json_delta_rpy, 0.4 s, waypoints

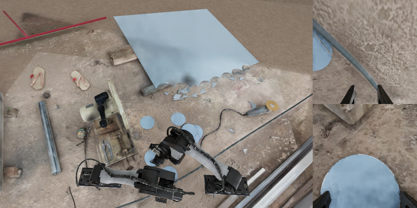R 198 55 21, 13 64 -76, 92 -36 -15, 93. L -38 0 71, 0 2 -100, -99 12 0, 31. Camera -111 44 1224, 52 1 -85, 5 -100 2

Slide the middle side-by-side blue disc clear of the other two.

{"right": {"position": {"x": -28.4, "y": -3.2, "z": -10.4}, "rotation": {"roll": -2.7, "pitch": 3.1, "yaw": -0.5}}, "left": {"position": {"x": 0.0, "y": -0.2, "z": 0.0}, "grip": 0.34}}
